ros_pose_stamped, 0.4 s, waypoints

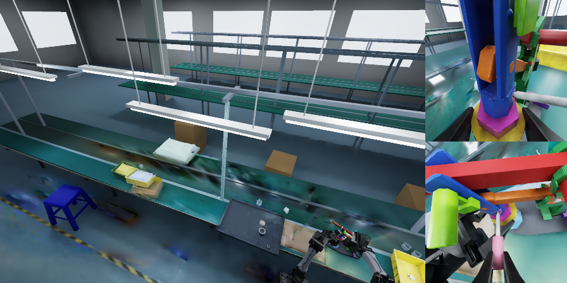R 341 -157 189, 67 20 -72, -20 -88 -43, 13. L 416 -146 129, 48 -87 -12, -88 -48 -4, 61. Camera -861 589 1754, 80 25 -54, 30 -95 0
right_pose: {position: {x: 0.3408, y: -0.1575, z: 0.1894}, orientation: {x: -0.910, y: 0.172, z: -0.334, w: 0.175}}
right_gripper: {position: 0.0131}
left_pose: {position: {x: 0.4158, y: -0.1464, z: 0.1289}, orientation: {x: 0.637, y: -0.394, z: 0.576, w: 0.326}}
left_gripper: {position: 0.0608}

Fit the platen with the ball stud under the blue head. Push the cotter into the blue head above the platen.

right_pose: {position: {x: 0.3431, y: -0.1571, z: 0.1884}, orientation: {x: -0.909, y: 0.184, z: -0.329, w: 0.179}}
right_gripper: {position: 0.0000}
left_gripper: {position: 0.0198}
